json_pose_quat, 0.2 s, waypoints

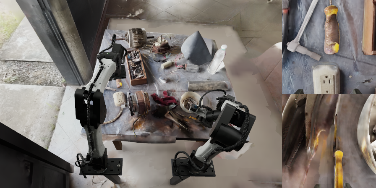R 250 -290 9, 23 43 -87, 92 -39 5, 25. L 449 172 146, 36 10 -93, 22 -98 -2, 53. Camera -154 20 884, 55 1 -83, 1 -100 -1
{"right": {"position": [0.250, -0.290, 0.009], "rotation": [0.120, -0.804, -0.537, -0.225], "gripper": 0.025}, "left": {"position": [0.449, 0.172, 0.146], "rotation": [0.029, -0.976, -0.105, -0.187], "gripper": 0.053}}

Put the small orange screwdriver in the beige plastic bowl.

{"right": {"position": [0.259, -0.289, -0.002], "rotation": [0.116, -0.805, -0.534, -0.230], "gripper": 0.026}, "left": {"position": [0.449, 0.173, 0.146]}}
